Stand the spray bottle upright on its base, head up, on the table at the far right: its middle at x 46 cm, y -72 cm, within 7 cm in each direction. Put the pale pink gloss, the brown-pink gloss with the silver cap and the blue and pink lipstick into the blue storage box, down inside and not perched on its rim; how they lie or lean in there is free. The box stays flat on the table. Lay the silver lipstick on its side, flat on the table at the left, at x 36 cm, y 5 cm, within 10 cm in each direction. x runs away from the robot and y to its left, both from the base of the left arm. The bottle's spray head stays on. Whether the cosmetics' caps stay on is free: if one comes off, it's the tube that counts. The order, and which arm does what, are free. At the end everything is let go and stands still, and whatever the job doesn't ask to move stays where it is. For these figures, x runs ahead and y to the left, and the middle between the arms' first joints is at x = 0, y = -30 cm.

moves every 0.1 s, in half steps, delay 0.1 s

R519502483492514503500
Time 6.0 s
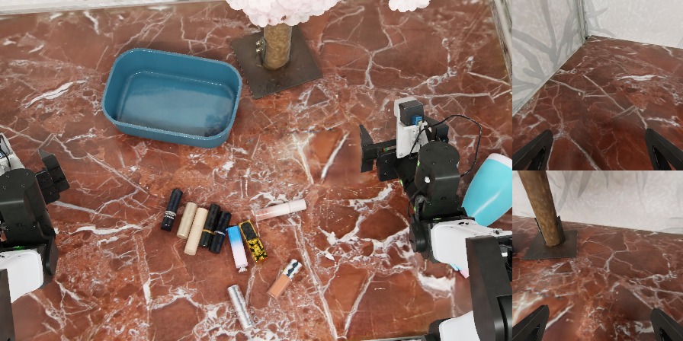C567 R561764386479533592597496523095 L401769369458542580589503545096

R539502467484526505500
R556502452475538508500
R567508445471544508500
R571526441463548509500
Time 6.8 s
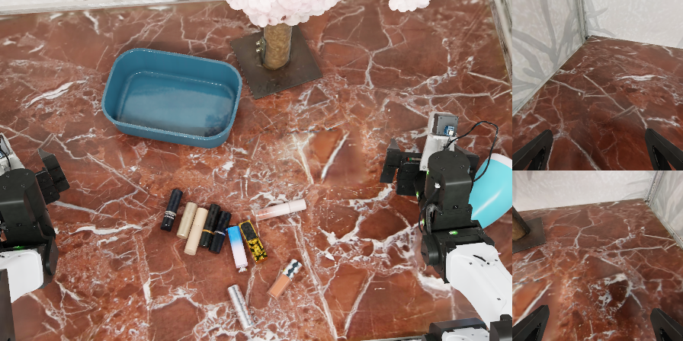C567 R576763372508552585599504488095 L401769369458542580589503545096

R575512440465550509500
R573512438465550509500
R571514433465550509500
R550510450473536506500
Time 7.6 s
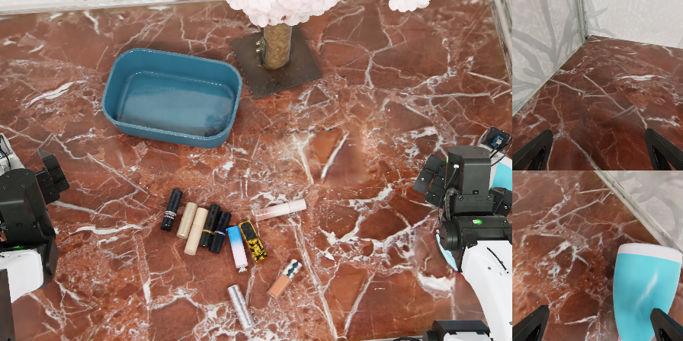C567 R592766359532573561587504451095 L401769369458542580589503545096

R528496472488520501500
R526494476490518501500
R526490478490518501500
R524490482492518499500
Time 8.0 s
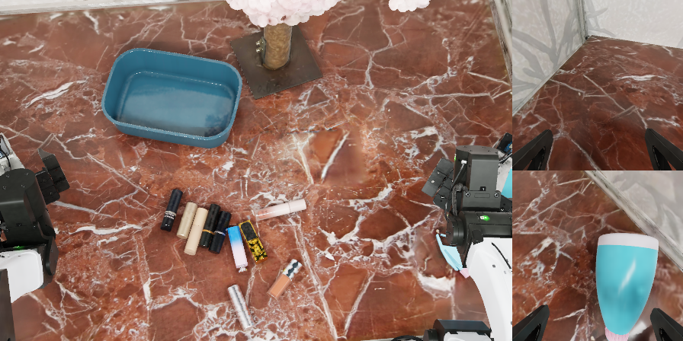C567 R596766355535577554583502444095 L401769369458542580589503545096

R522494482492516499500
R522496482490516499500
R524496480490516499500
R519492485492512499500
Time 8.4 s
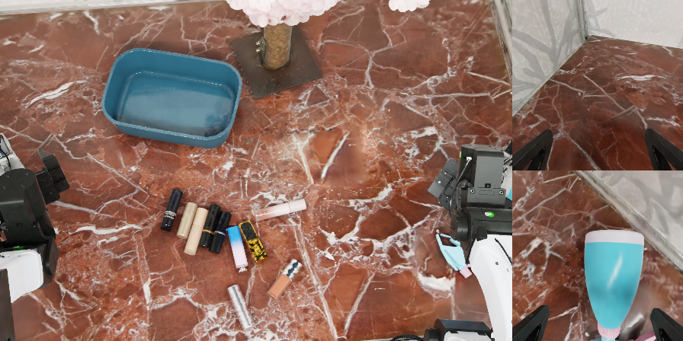C567 R597766353537578550579501439095 L401769369458542580589503545096

R515492489494510500500
R511494493496506498500
R508494497
R508494497
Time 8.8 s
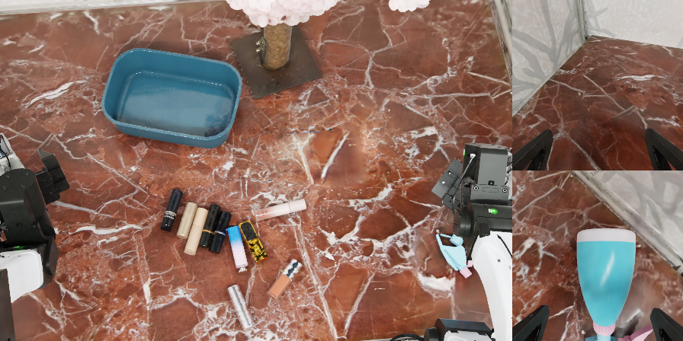C567 R599766352538580547578500437095 L401769369458542580589503545096

R508494497
R508494497
R506494498
R504496498
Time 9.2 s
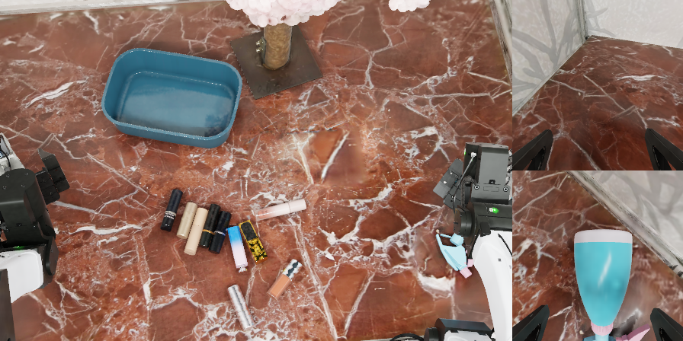C567 R599765352539580546577499436095 L401769369458542580589503545096

hold
hold
hold
hold
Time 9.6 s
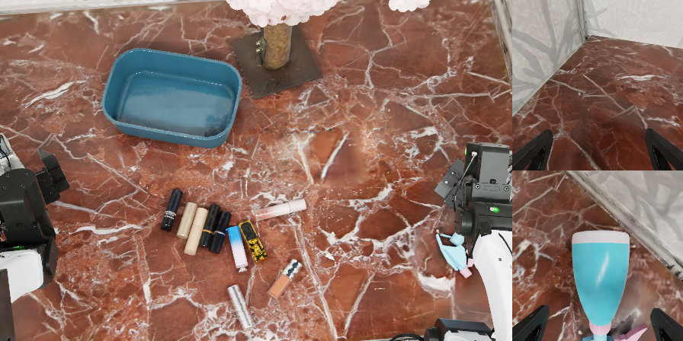C567 R600765352540580546577499436095 L401769369458542580589503545096

R506524506511500493500
R513546511521498484500
R517564513526498480500
R516554521528496478500
R515526537532496478500
